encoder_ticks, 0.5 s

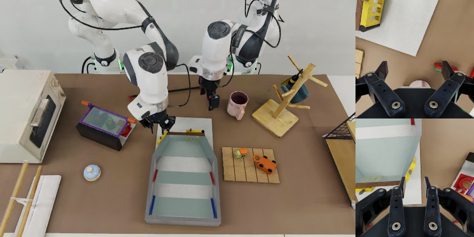R joints 30 22 -3 -91 0 116 36, 588 -74 135, 2 0 -100, -11 -99 0, 36. L joints -65 -2 27 -122 2 121 38, 452 126 147, 0 1 -100, -95 -30 0, 87. Camera 1060 -9 886, -58 1 -82, 1 100 1
2393,2301,2019,1008,2046,3372,2453,36,1306,2026,2358,655,2075,3429,2478,87

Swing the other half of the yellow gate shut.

2396,2344,2018,1064,2051,3349,2477,35,1305,1890,2351,498,2144,3472,2498,87
